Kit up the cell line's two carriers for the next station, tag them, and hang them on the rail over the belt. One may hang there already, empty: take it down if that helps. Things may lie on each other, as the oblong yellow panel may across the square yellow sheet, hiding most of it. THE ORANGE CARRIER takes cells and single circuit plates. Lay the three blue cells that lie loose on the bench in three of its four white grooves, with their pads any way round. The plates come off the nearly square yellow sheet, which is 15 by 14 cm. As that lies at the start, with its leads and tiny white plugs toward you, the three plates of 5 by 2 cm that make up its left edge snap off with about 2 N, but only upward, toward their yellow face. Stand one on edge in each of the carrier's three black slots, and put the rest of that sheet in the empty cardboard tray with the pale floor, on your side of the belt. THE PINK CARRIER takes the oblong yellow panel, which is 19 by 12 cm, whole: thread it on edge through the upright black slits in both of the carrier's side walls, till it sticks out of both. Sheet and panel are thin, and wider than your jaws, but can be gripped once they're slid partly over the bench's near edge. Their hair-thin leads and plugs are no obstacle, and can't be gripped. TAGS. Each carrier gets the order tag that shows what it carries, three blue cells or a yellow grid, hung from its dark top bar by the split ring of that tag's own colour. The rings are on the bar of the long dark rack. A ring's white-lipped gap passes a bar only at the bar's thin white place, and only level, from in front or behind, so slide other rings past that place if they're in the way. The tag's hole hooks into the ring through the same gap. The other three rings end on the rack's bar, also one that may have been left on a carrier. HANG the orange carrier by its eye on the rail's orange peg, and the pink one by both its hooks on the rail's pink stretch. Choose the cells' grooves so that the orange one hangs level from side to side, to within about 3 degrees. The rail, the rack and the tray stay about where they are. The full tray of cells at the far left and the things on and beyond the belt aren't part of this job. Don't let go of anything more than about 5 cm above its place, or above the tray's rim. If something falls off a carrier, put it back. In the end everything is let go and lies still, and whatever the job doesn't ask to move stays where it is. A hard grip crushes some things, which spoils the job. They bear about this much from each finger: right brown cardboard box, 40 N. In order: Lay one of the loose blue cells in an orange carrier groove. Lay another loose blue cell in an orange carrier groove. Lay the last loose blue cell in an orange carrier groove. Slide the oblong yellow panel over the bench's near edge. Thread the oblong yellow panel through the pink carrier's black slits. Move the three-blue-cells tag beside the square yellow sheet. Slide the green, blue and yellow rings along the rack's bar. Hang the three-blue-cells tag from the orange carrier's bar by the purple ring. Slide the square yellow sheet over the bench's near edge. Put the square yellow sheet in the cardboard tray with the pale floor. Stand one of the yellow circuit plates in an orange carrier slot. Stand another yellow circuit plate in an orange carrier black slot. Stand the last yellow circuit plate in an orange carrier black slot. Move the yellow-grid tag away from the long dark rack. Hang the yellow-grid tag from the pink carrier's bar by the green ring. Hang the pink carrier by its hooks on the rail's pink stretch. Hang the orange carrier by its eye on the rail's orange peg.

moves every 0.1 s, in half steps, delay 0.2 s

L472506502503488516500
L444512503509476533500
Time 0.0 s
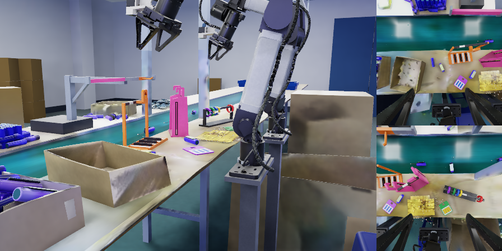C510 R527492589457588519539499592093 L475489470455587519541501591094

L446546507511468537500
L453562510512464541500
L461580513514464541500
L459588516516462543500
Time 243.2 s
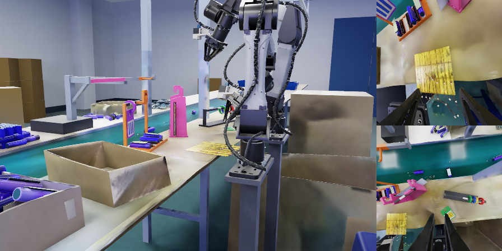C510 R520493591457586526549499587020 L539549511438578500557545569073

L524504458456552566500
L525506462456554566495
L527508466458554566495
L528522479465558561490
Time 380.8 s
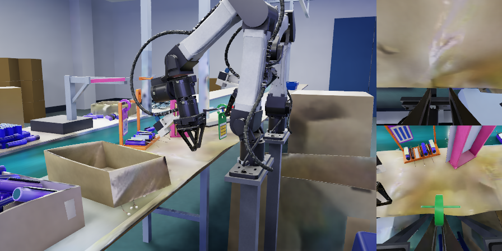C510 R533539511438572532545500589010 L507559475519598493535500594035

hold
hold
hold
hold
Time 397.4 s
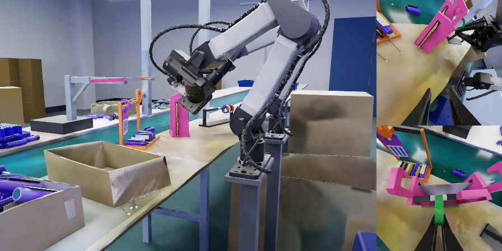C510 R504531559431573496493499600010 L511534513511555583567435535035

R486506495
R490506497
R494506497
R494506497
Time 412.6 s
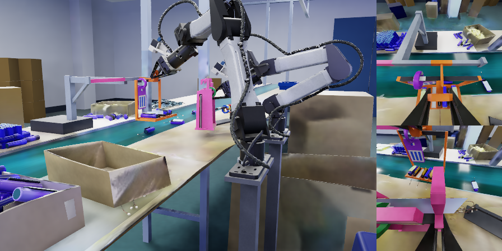C510 R524531572412545516517499598008 L468511567425557534542501591034

L502510504
L502508502
L502506500
L502506500
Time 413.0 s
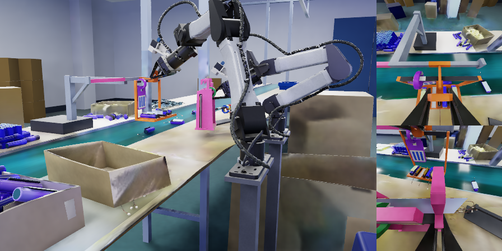C510 R524531572412545516517499598008 L468511568426557535543500590034

L502506500
L502504498
L502504498
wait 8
L496504502
L492506505
L489508507
L485508509
L479504510
L477498512
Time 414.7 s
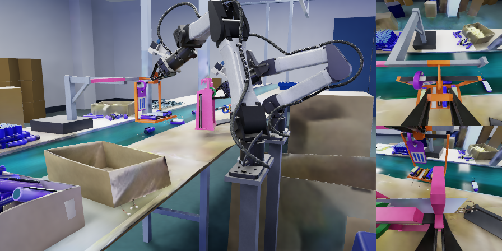C510 R524531572412545516517499598008 L467514569426559534543501590034

L473490514
L471486515
L467488517
L466490519
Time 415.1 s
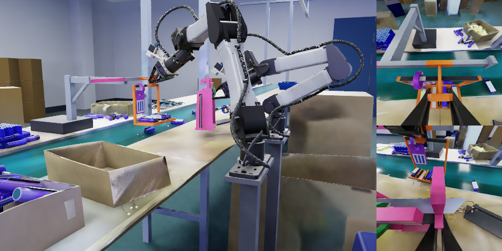C510 R524531572412545516517499598008 L465515569427559534543501590034

L469492517
L475494514504500504490
L487498507
L490504505502500502490
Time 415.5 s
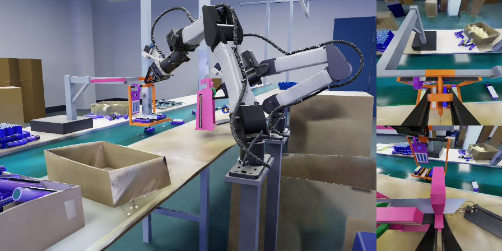C510 R524531572412545516517499598008 L461516571426558534542501591034

L492504503
L494508501
L494508501
L494508501
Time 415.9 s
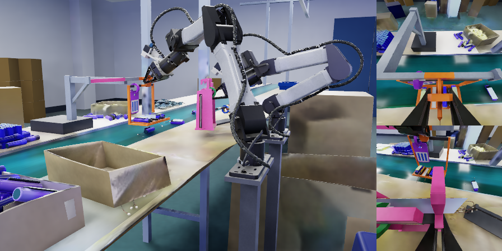C510 R524531572412545516517499598008 L460516572426557534542500591034

L494508501
L494508501
L494508501
L496506500
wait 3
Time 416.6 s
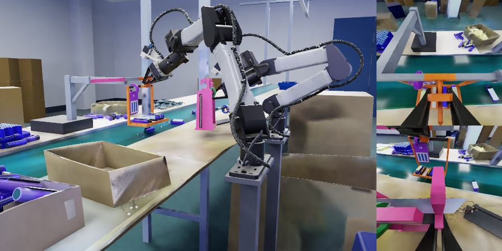C510 R524531572412545516517499598008 L459516572426557534542500591034

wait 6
L500502498498500500518
L500502498498500500518
L500502500498500500517
L504508496
L506510495
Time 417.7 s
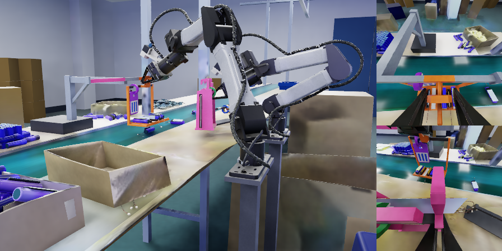C510 R524531572412545516517499598008 L459515573425556535542499591051

L506508495
L505510492494500497500
L505512490494498497500
L515502487496498496500
L526492482
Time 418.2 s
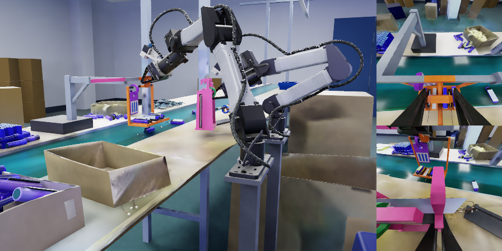C510 R524531572412545516517499598008 L459516572425557535542500591051

L536484475496498496500
L543474468
L559448469500500498500
L572430470504504500500
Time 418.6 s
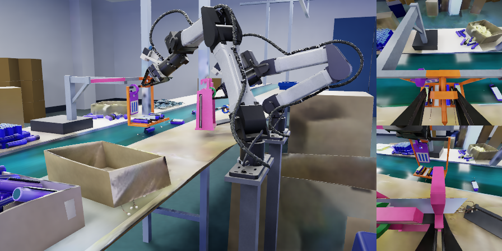C510 R524531572412546516517499598008 L461519570426560531542504591051

R502496520500514502493 L561426467506510497500
R505494540500528502493 L547434462506514495500
R492484529501532506493 L501456438501514492500
R477476508501532512493 L465476419499516488500
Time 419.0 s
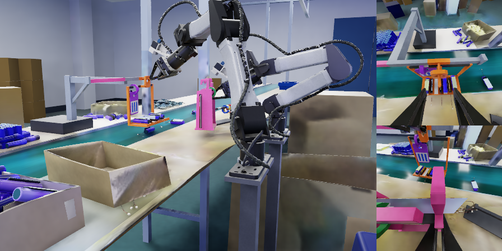C510 R524531574413546519521499598008 L470509567428559536545502589051

R453470468499522514493 L432490391497514486500
R439468449497520516493 L425492380499516488500
R435472443495520512493 L439486379503520490500
R433464446495524514493 L452478384507524493500
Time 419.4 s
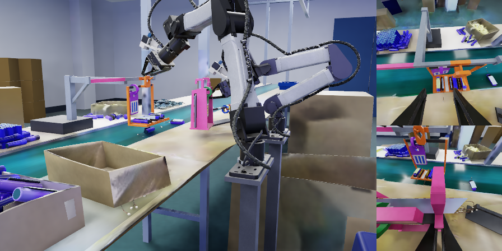C510 R519531566414546521523499597008 L458509549432565534546502589051

R429448450498528518493 L464470385512528497500
R425434448498528524493 L472468382514530501500
R425436446496526524493 L486470381515530507500
R425438444496526522493 L494468380515532511500
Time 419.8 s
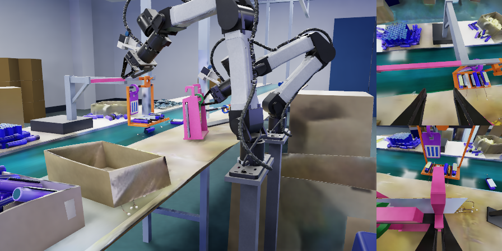C510 R511535552418552522523497597008 L447509524437568537549498587051

R427444442496526520493 L510466383518534517500
R429450440498524518493 L518462384518534523500
R430454438497524516493 L534462383516532527500
R430456438499522516493 L542462382515528533500
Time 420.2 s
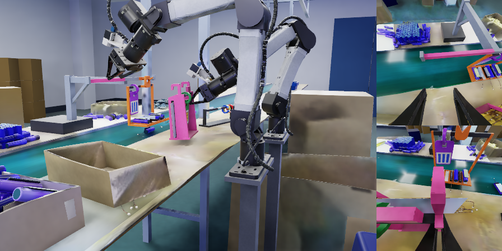C510 R500532540418551526528497596008 L444509497437565543553496585051

R426456436499520514493 L549466393513522533500
R424460436501518512493 L552472405511518533500
R417466451501516510493 L545476438508514527500
R413472465503514510493 L538480456506512522500
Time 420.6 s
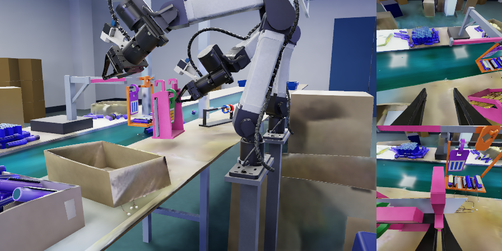C510 R488529527417549528531499595008 L450508472431556546554498584051

R411478492503514508493 L525480490506514518500
R409480510505514508493 L517480511505514514500
R408482532505516506493 L512482519505512510500
R407484542505514506493 L510482519505512510500
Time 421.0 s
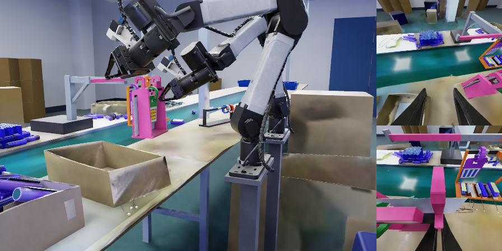C510 R474528521417548530534500594008 L453507464428551546554500584051

R413486540503510506493 L510482517505510508500
R417486535503508506493 L510482517505510508500
R428486526503506506493 L509484513505508506500
R435482520503504508493 L507490509502506504500
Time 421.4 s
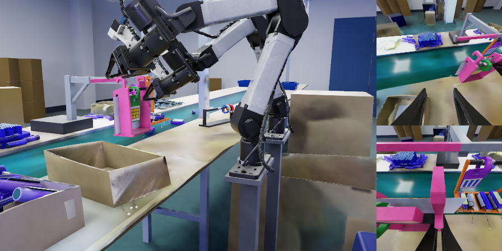C510 R461528528420548536540499592008 L453506465428549549556501583051

R445480517503504508493 L503496506
R449480518503504508493
R463480513501504508493
R475482508501504508493
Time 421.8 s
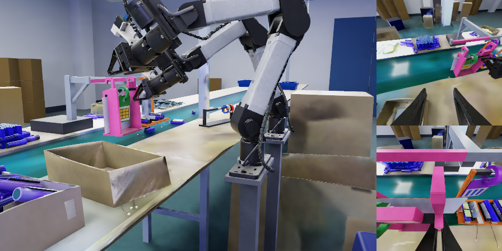C510 R453528531420547537541499591008 L454505467428547551558501581051

R484484501503504508493
R486484497503504508493
R486482499503504508493
R486482499501504508493
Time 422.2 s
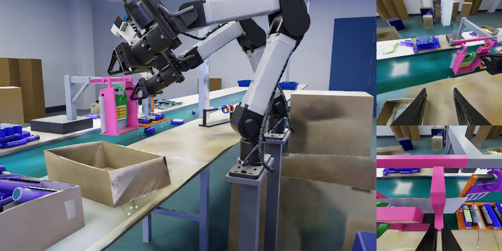C510 R451528533420547537541499591008 L454505467428547551558501581051

R488482501501504508493
R492486503503504506493
R496492504
R498498504
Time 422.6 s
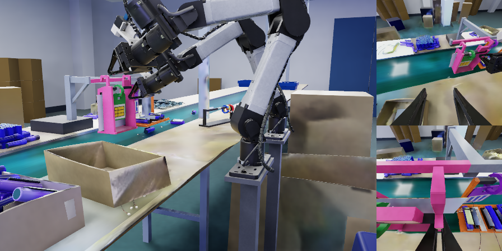C510 R449526532419545537542500591008 L454505467428547551558501581051

hold
hold
hold
hold
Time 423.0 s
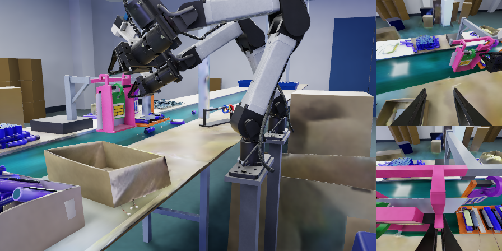C510 R449526533419544539543499590008 L454505467428547551558501581051

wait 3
R496498502
R491496507500498496493
R488486505
R488482503500496498493
R490492505
R490502505
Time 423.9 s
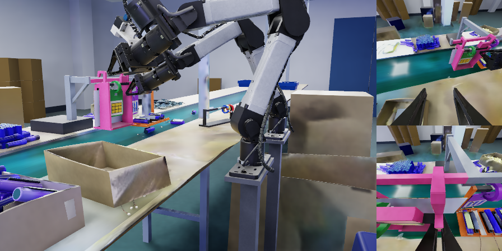C510 R447523533419543539543499590008 L454505466428547551558501581051

R488502505
R487502507
R485502507
R483504508
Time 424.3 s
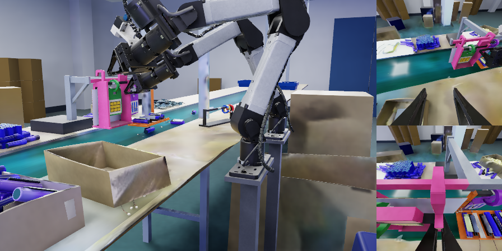C510 R446523534419544539543499590008 L454505466428548551558501581051

R481504508496498500493
R479504508
R481506508
R482508506496498502493
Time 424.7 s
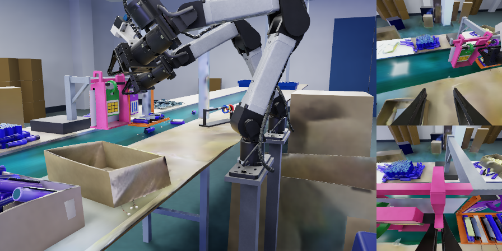C510 R443524535419544539543499590008 L454505466428548551558501581051

R488512501
R494516497
R497522494
R502528496498496498493
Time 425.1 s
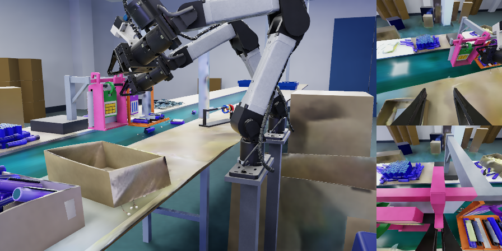C510 R441525536419543540544499590008 L454505466428548551558501581051

R504530496
R506530497500496496493
R506530497499496494493
R506528497499496494493
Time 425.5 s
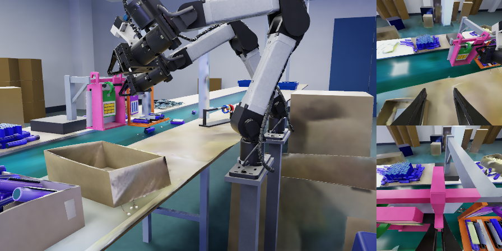C510 R441525536418542539544500590008 L454505466428548551558501581051

R506526497497496494493
R506526497497496494493
R506522497
R504514500
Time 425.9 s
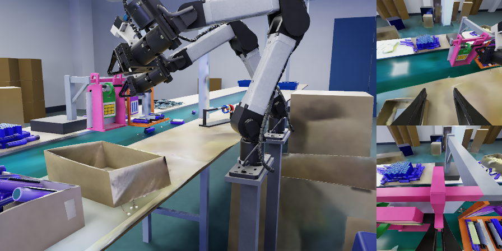C510 R441526536418543539543500590008 L454505466428548551558501581051

R502508500
R504508500
R504508500
R504506500
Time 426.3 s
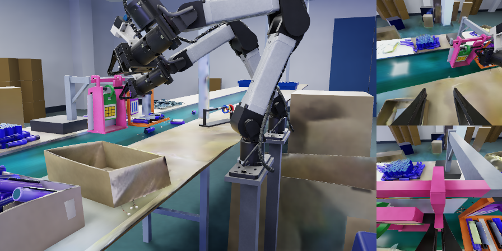C510 R441528536418544538542501591008 L454505466428548551558501581051

R504506500
R504504500
R504504500
R504504500
R502504500
R502504500
R502504500
R502504500
R502504500
R502504500
R502504500
R502504500502500498519
R502504502502500498519
R502502502502500498515
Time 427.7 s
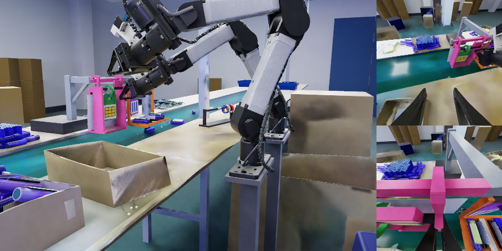C510 R441528536418544538542501591011 L454505466428548551558501581051

hold
hold
hold
R500498502
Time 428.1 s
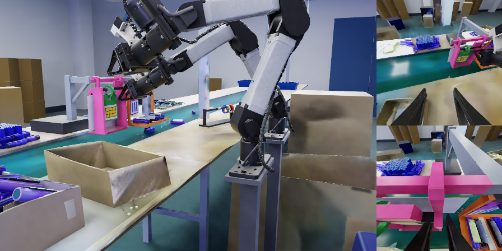C510 R442529536419545538542500591026 L454505466428548551558501581051

R502500504500502502500
R514494497
R525488492
R533476491500504502500
R539458489498506504500
R549438482497506508500
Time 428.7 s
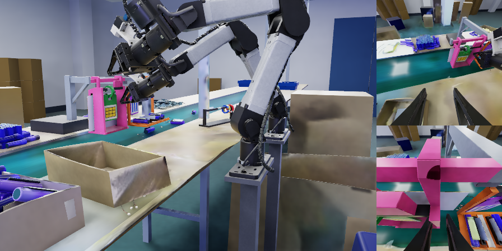C510 R444532536421547538542497591026 L454505466428548551558501581051

R559434481497508510500
R577440481497506510500
R589448482497506508500
R600464493499504506500
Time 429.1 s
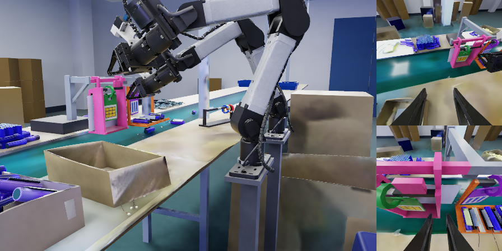C510 R452525532420546538542498591026 L454505466428548551558501581051

R601472503499504506500
R585480509498504504524
R565482508499504506524
R537482505499506506513
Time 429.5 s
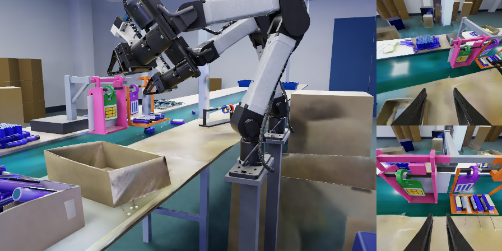C510 R468523530419546537541498591037 L454505466428548551558501581051

R520486504498506504500
R508486503498506504500
R506486503498504504500
R504484504499504506500
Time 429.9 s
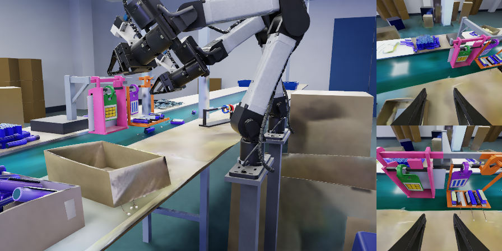C510 R472522531419546537541498591049 L454505466428548551558501581051

R504484504499504506500
R504484502499504506500
R504488502
R502494502
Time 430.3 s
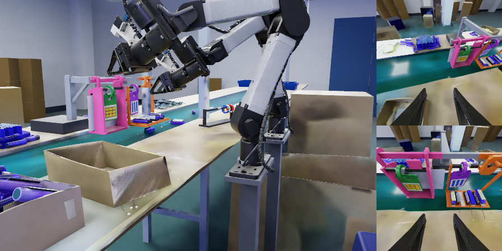C510 R472521531419545538542499591049 L454505466428548551558501581051

hold
hold
hold
hold
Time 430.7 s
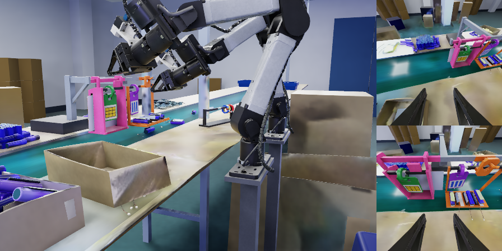C510 R472521531419544539543499590049 L454505466428548551558501581051

hold
hold
hold
hold
hold
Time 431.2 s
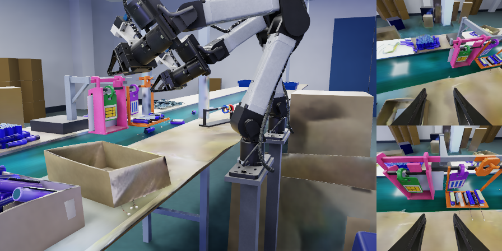C510 R472520531419544539543500590049 L454505466428548551558501581051

hold
hold
hold
hold
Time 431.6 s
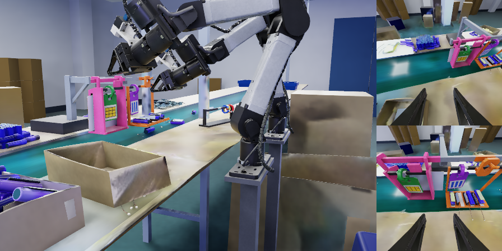C510 R472520531419544539543500590049 L454505466428548551558501581051

hold
hold
hold
hold
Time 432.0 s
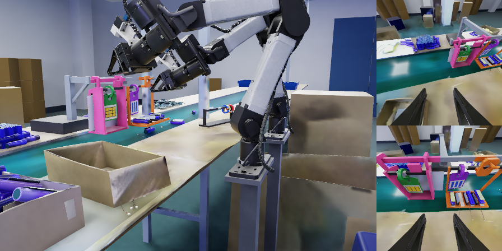C510 R472520531419544539543500590049 L454505466428548551558501581051

done
